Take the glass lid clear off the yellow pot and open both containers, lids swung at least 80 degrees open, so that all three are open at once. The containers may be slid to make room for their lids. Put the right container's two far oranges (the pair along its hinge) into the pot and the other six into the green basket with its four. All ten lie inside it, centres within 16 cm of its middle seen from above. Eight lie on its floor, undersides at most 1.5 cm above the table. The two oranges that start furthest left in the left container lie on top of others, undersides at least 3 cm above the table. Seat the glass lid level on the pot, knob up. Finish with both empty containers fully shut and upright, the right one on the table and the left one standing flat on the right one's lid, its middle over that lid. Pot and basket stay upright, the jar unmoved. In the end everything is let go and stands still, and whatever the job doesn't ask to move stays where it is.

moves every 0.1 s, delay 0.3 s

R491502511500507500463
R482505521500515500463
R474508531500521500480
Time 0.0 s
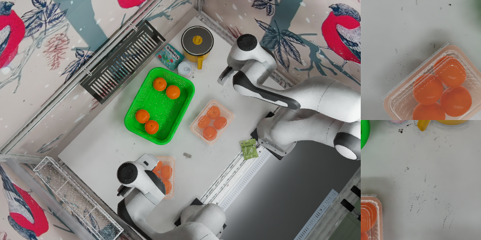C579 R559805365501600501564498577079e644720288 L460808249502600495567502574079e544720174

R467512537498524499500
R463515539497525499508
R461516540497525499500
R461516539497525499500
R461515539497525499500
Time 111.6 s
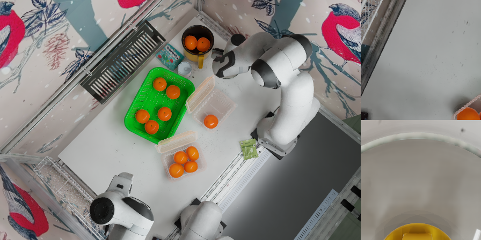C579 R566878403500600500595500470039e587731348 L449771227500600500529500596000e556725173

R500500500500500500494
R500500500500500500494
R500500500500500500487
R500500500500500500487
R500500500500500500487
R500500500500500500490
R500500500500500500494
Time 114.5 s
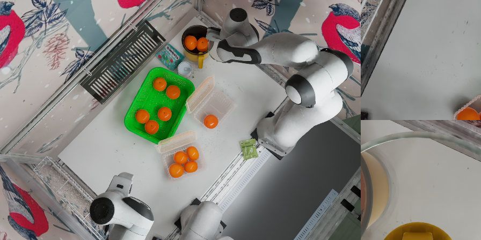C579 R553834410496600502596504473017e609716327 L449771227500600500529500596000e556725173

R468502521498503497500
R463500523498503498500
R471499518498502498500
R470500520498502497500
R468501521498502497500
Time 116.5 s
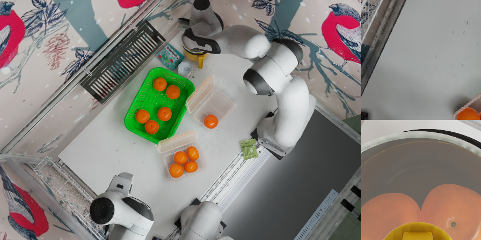C579 R522845426500600500596500472017e579732342 L449771227500600500529500596000e556725173

R508505499
R508505499
R508505498
R508505498
R508505498
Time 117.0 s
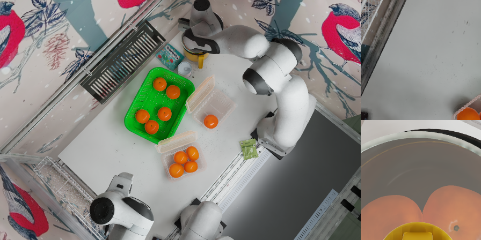C579 R522846427499600501596501472017e579733342 L449771227500600500529500596000e556725173

R508505498
R507505497
R507505497
R506505496
R506505496
R506507496
R506509496
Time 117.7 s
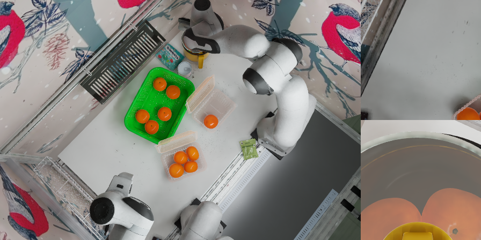C579 R522846428499600501596501471017e579733342 L449771227500600500529500596000e556725173

R506510496
R500511500
R500511500
R500512499
R501512499
R501513499
R501514499
R502516499
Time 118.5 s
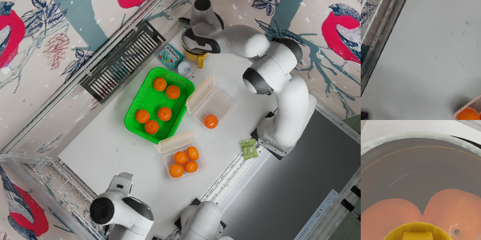C579 R522846428498600501596502471017e579733343 L449771227500600500529500596000e556725173

R502517499
R502517499
R503517499
R503517499
R503518499
R503518498
R503518498
R503518498
R503519499
R503519499
R503519499
R504519499
R505519499
R505519499
R506519499
R506519498
R506519498
R506519497
R506519497
R506519496
R505519496
R505519496
R505519496
R505519496
R504519497
R504519497
R504519497
R504519498
R504519498498501498500
R504519498
R505519499498501498500
R505519499499500497500
R506519499499500497500
R506519499499500497500
R507519499499500497500
R507519499499500497500
R508519499499500497500
R508520498499500497500
R509520498499500497500
R509520497499500497500
R509521497499500497500
R509521496499500497500
R509521495498500497500
R509521494498500497500
R509521494498500497500
R509521493498500497500
R509521493498500497500
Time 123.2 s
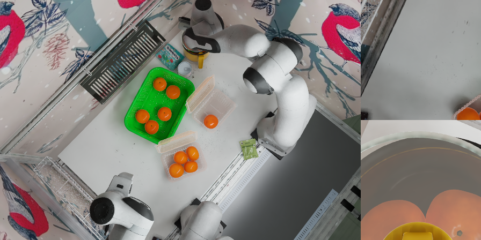C579 R522846428497600502595503470017e579733343 L449771227500600500529500596000e556725173

R509521492498500497500
R508521492498500497500
R508521492498500497500
R508521491498500497500
R507521491498500497500
R507521491498500497500
R506520491498500497500
R506520491498500497500
R506520491498500497500
R506520492498500497500
R506519492498500497500
R505519492498500497500
R505519493498500497500
R505519493498500497500
R505518493498500497500
R505518494498500497500
R505518494498500497500
R506518495498500497500
R506517495498500497500
R506517495498500497500
R507517496498500497500
R507517496498500497500
R507517496498500497500
R508517496498500497500
R508517497498500497500
R509517497498500497500
R510517497498500497500
R510517496498500497500
R510517496498500497500
R510517496498500497500
R511517495498500497500
R511517495498500497500
R511518494498500497500
R511517493498500497500
R510518492498500497500
R510517490498499497500
R500514501
R500514502498499498500
R500514503498499498500
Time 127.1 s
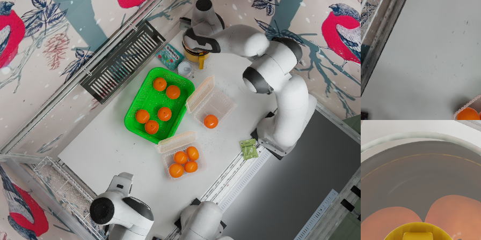C579 R523847428498600501595502470017e579733343 L449771227500600500529500596000e556725173

R501514503499499497500
R501514502
R502514502
R502515502
R502515502
R502515502
R502516502
R502516502
R502517502
R500500500500500500500
hold
R500499500
R500498500
R501497500
R501497500
R501497500
R501497500
R501497500
R501497500
R501497500
R501497500
R501497500
R501497500
R502495498499500499500
R503492496499500497500
R504492494499500497500
R505492491499500497500
R506492490499500497500
R506493490499500497500
R507494489499500497500
R507495489499500497500
R507496489499500497500
R507496489499500497500
R507496489499500497500
R507496489499500497500
R507496489499500497500
R507496489499500497500
R507496489499500497500
R507496489499500497500
R507496489499500497500
R506490490499500497500
R505484491499500497500
R505478493499500497500
R504472494499500497500
R504473495
R505476495
R505480497
R505483497
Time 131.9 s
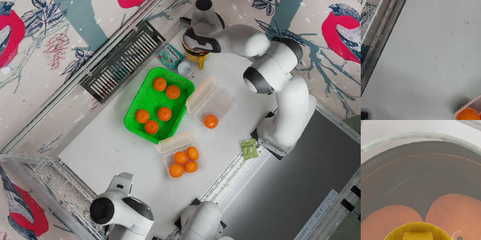C579 R523846428498600501595502470017e580733343 L449771227500600500529500596000e556725173

R505485497500500497500
R505485498500500497500
R504486498
R503488499
R502493499
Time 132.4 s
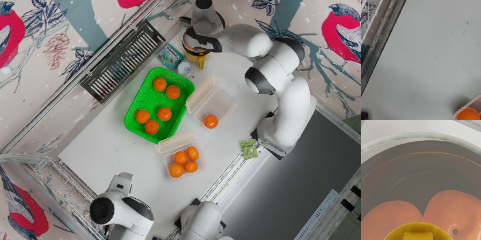C579 R523844427499600500596501471017e581732342 L449771227500600500529500596000e556725173

hold
R501503499
R501505499
R501504500
R500503501
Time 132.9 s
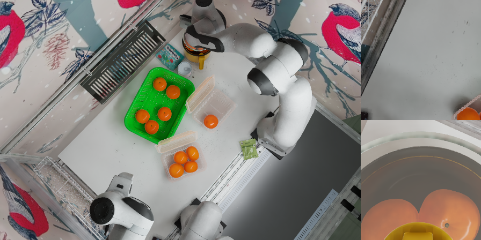C579 R524839427500600500595500470017e583730341 L449771227500600500529500596000e556725173

R499502502
R498501502
R498501502
R498501502
R498501502
R498501502
R499501502
R499501501
R499502501
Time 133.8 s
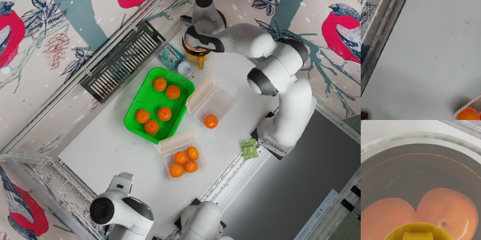C579 R524840427500600500595500470017e583730341 L449771227500600500529500596000e556725173

R499502501
hold
hold
hold
hold
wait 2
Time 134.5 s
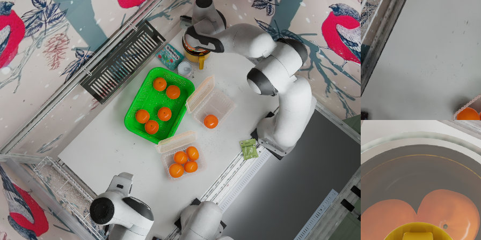C579 R524841427500600500595500470017e582730341 L449771227500600500529500596000e556725173

R499502498
R500506495
R500509494
R501511493
R502511493
R502511494
R502510495
R502509495
R502509495
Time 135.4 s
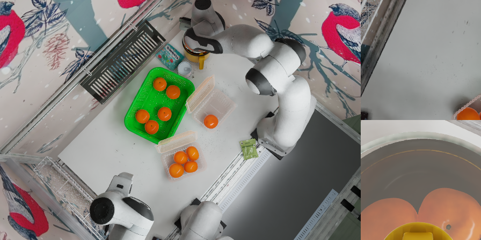C579 R524843426501600501596499471017e581731341 L449771227500600500529500596000e556725173

R502510495
R502507496
R502505496
R503505495
R503505495
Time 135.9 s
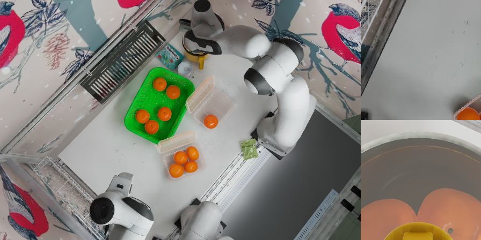C579 R524846426501600501596499471017e580732342 L449771227500600500529500596000e556725173

R503505495
R503505495
R503505495
R504505495
R504505495
R504503495
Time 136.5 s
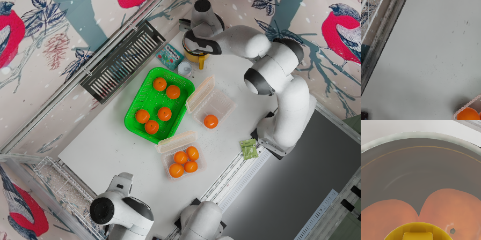C579 R523846426500600501596500470017e580732342 L449771227500600500529500596000e556725173

R504500495
R504497494
R504494494
R504494494
R504494494
R504494494
R504494494
R504494495
R502494496
R501494498
R499495500
R499497501
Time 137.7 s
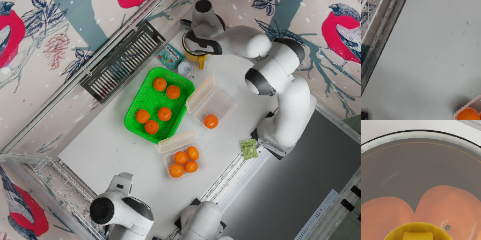C579 R524846425500600501595500470017e581731341 L449771227500600500529500596000e556725173

R499499502
hold
R500501502
R500501502
R500501502
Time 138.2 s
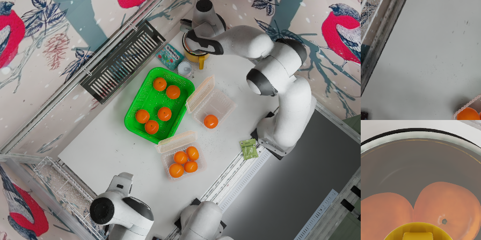C579 R524844424500600500595500470017e582731341 L449771227500600500529500596000e556725173

R499501502
R499501502
R499501502
R499501502
R499501502
R499501502
R499501502
R499501502
R499501501
R500502501
R500502501
R501503501
R501503502
R501503502
R501503501
R501503501
R500503500
R500503501
R500503501
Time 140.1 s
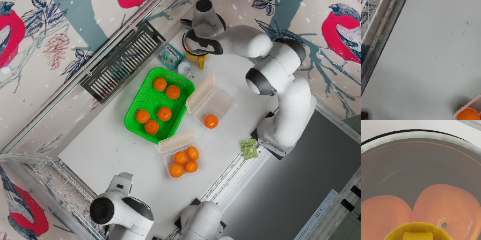C579 R525845425501600500595499470017e581731342 L449771227500600500529500596000e556725173

R499503501
R500503501
R500504501
R500505501
R500504501
R501504501
R501504501
R501503501
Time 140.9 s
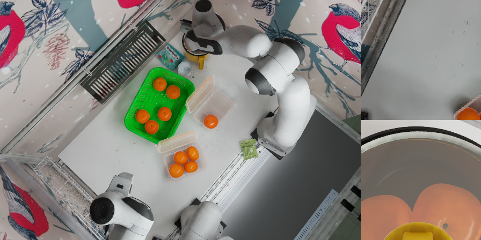C579 R524846425501600499595499470017e581732342 L449771227500600500529500596000e556725173

R501502501
R501502501
R501502500
R501502500
hold
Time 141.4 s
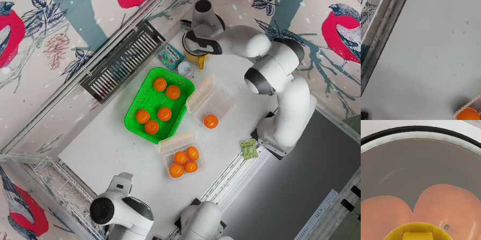C579 R524847425501600500595499470017e580732342 L449771227500600500529500596000e556725173

hold
hold
hold
hold
hold
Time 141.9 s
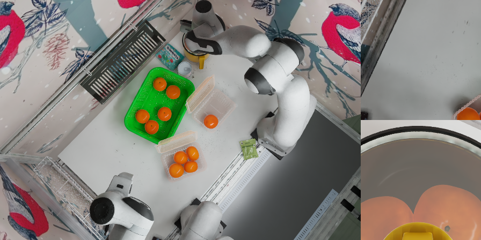C579 R524847425500600500596500470017e580732342 L449771227500600500529500596000e556725173

R501500499500500500540
R501500498500500500540
R500500499500500500540
R499498499500500500529
R498498499500500500516
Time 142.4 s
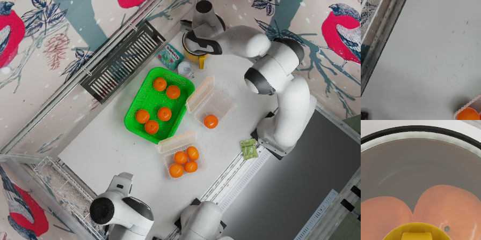C579 R525848425500600500595500470038e580732342 L449771227500600500529500596000e556725173

R498498499500500500507
R498498499
R498498499
R498498499
R498498499
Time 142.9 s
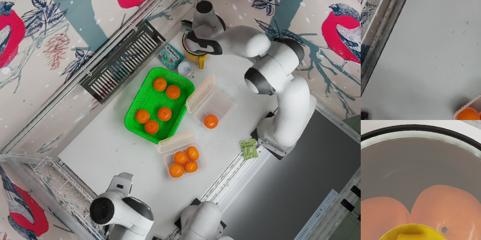C579 R525848425500600500595500470077e581732342 L449771227500600500529500596000e556725173

R499498500
R499483500
R499468501
R502458493499497499500
R507454483499493498500
R515458467499486497500
R521465452498479497500
R527471440498475496500
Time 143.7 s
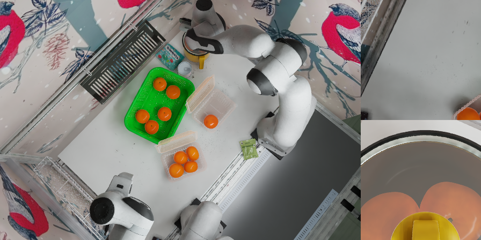C579 R523839424498600500596502472077e584729339 L449771227500600500529500596000e556725173

R530474434498474496500
R530474432498473496500
R530473432498473497500
R530472433498472497500
R530472435498472497500
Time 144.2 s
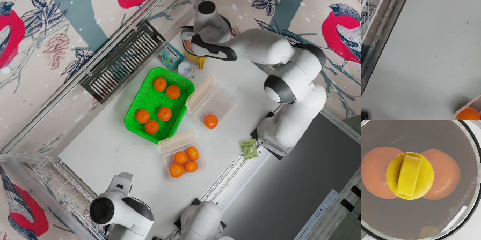C579 R526829409500600498600500497077e595721331 L449771227500600500529500596000e556725173

R530477435498472497500
R530483435499473497500
R530494434499473497500
R530502434500473497500
R530510435500472497500
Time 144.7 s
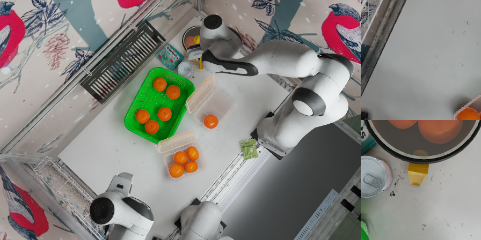C579 R533820386503600495595499530077e613714320 L449771227500600500529500596000e556725173

R530514436500472497500
R529516437500472498500
R528516439500472498500
R527516440501472499500
R526516440501472500500
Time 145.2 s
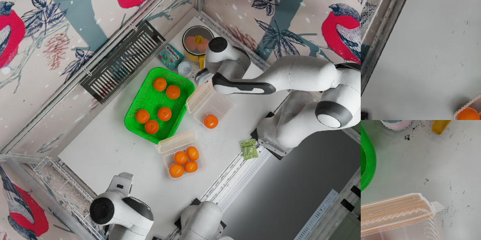C579 R541822360508599493578499563077e629714311 L449771227500600500529500596000e556725173

R525516441501472500500
R525517441501472500500
R519511459502481501500
R513506477502489501500
R508501492502495502500
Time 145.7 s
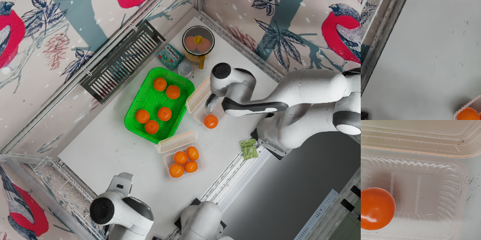C579 R549829337512599493551500586077e639715308 L449771227500600500529500596000e556725173

R505499500501497502500
R504500502
R504500502
R505501502
R504500502
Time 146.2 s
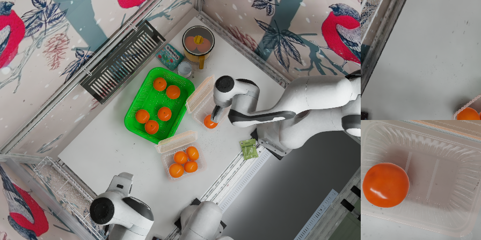C579 R551830331512599495543500590077e644717307 L449771227500600500529500596000e556725173

R503500502
R502500503
R501500503
R500500502
hold
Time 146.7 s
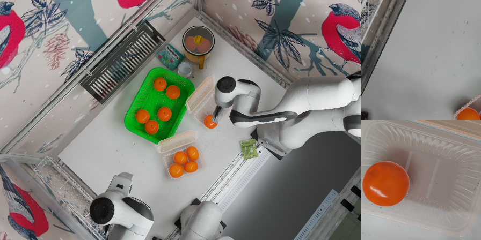C579 R552830330511599495542500591077e646717307 L449771227500600500529500596000e556725173

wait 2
R495510502493501502500
R490520504486502504500
R486529505480504506500
R483536504476504506500
R481540504476504505500
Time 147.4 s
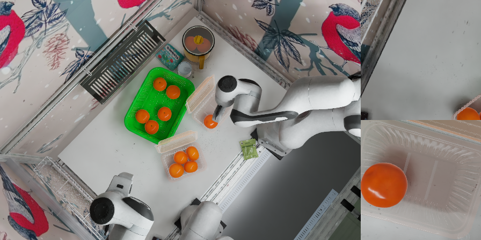C579 R552831332509599494542502591077e645717308 L449771227500600500529500596000e556725173

R479542505476504504500
R478540505477504504500
R477539505479504503500
R478538503486503501500
R480538500492501499500
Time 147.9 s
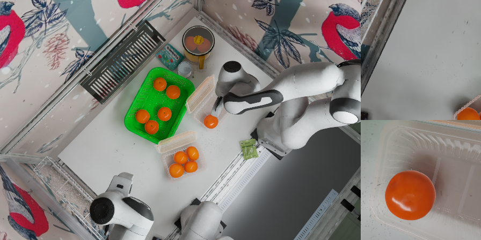C579 R549842332494591460544538581077e631715317 L449771227500600500529500596000e556725173

R482537493496500497500
R484537488498499497500
R486536485499499497500
R487536484500499497500
R488534485501499497500
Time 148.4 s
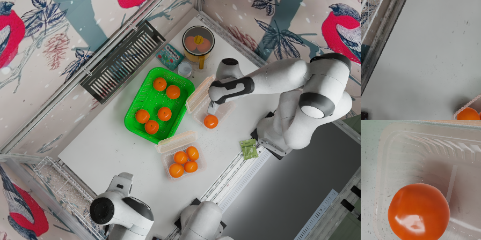C579 R545853331490585449544550574077e610715320 L449771227500600500529500596000e556725173

R488532486501500497500
R488529487
R489527488
R489526488
R489526488
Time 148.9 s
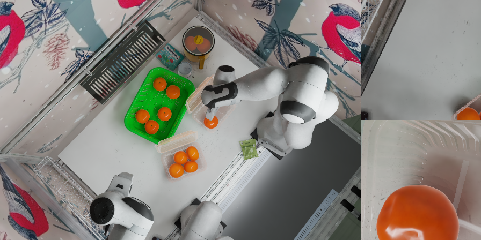C579 R544861327491585448544550574077e597717317 L449771227500600500529500596000e556725173

R489526488
R489527488
R490522490
R491518492
R491514494
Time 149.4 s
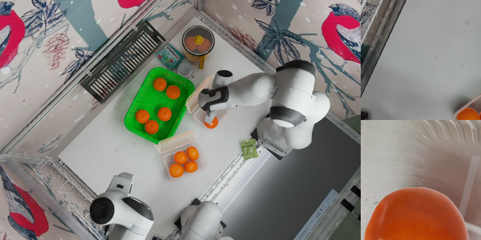C579 R543867323491585448545550574077e589720315 L449771227500600500529500596000e556725173

R490511495
R491510495
R491510495
R493509496
R495508497
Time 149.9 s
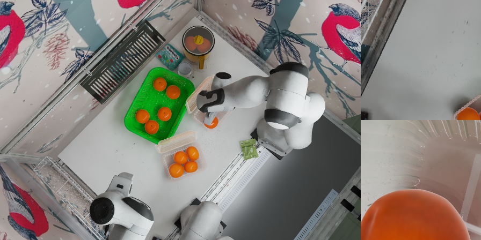C579 R543870322491585448545550574077e585722313 L449771227500600500529500596000e556725173

R497505499
R499502501
hold
R501497501
R501497501
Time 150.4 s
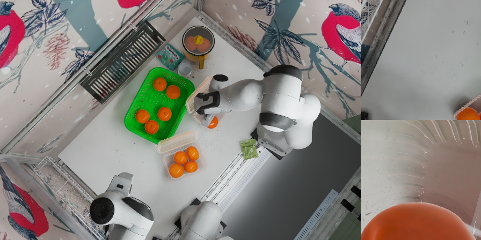C579 R541873321493586449545548575077e581724312 L449771227500600500529500596000e556725173

R501497501
R501497501
R501497501
R501497501
R501497500
R501497500
R501497500
R501497499
R501497499
R502498499
R502498499
R502499499
hold
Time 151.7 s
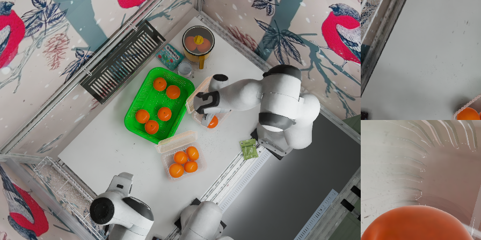C579 R540873321492585449545549575077e581724312 L449771227500600500529500596000e556725173

hold
R500500500500499500495
R499500500500499500495
R499500500500499500495
R499500500500500500495
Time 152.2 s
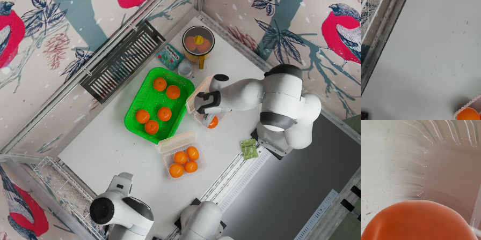C579 R541872321492585448545549574076e582723312 L449771227500600500529500596000e556725173

R499500500500500500495
R499500500500500500495
R499500500500500500495
R499500500500500500495
R499500500500500500507
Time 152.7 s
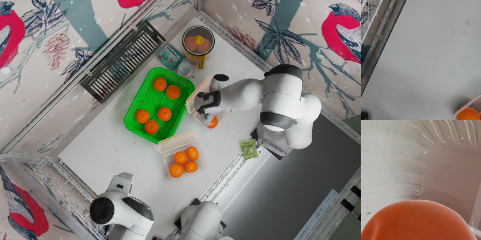C579 R541872321492585448545549574070e582723312 L449771227500600500529500596000e556725173

hold
hold
hold
R500489502
R500478504
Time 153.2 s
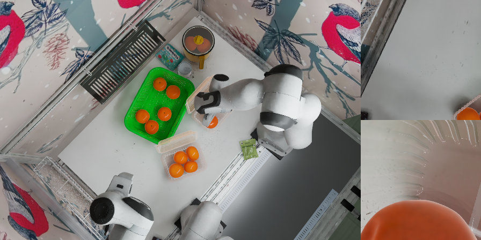C579 R541872321492585448545549575069e584722313 L449771227500600500529500596000e556725173

R501467506
R502459506
R502451504500503500500
R502446502501504500500
R497436500503507500500
R493429500505510501500
R490423500506512501500
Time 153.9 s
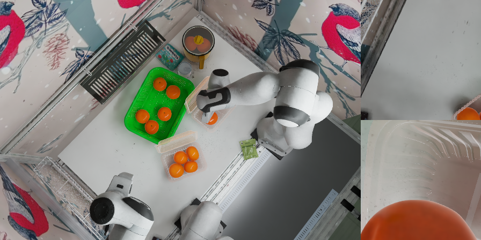C579 R539861325493586450544548576069e595718315 L449771227500600500529500596000e556725173

R489421499506513502500
R490422499506512501500
R491424499507512500500
R487431502507511499500
R480436504508511499500
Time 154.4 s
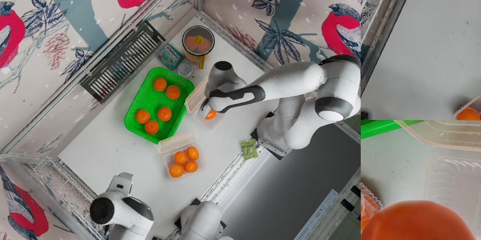C579 R534836327487589457551544574069e625714318 L449771227500600500529500596000e556725173

R468449508508511498500
R459461511508511497500
R446478514508511496500
R436492517508511495500
R428509520509511494500
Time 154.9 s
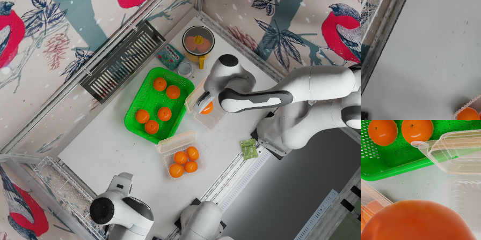C579 R526810328477591467559540570069e642716313 L449771227500600500529500596000e556725173

R422523522509512494500
R422537521509512494500
R424546519509511494500
R429555518509511495500
R433560516509511496500
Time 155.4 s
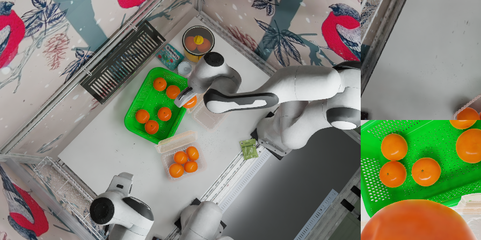C579 R507804333472594478568535564069e627714313 L449771227500600500529500596000e556725173

R436564515508512497500
R437566514508512497500
R437566514508512498500
R437567513508511498500
R441566510507510498500
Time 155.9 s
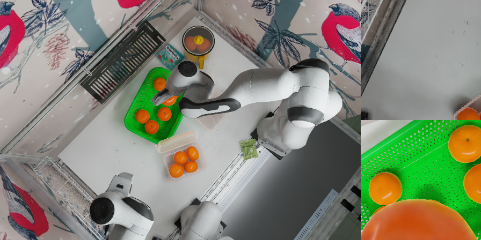C579 R485821339473596492577527558069e598717314 L449771227500600500529500596000e556725173

R446564508506509499500
R457560506505507499500
R466556505503504499500
R475552504502503499500
R479550503
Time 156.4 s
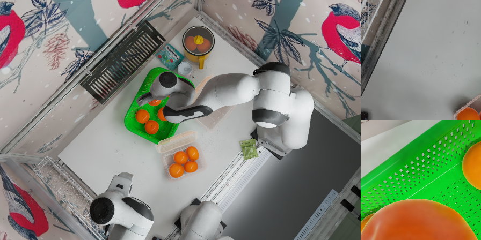C579 R467841344473596502584522550069e574729316 L449771227500600500529500596000e556725173

R484544501
R487540500
R489535498
R491532497
R492530497
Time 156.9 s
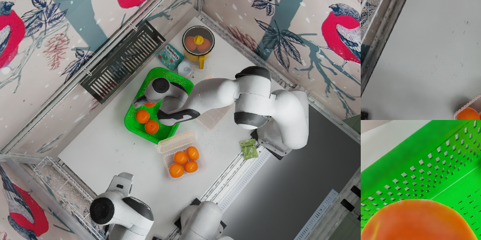C579 R461857345474596506584520550069e562739316 L449771227500600500529500596000e556725173

R493530497
R493531497
R493532497
R493527496
R493522496
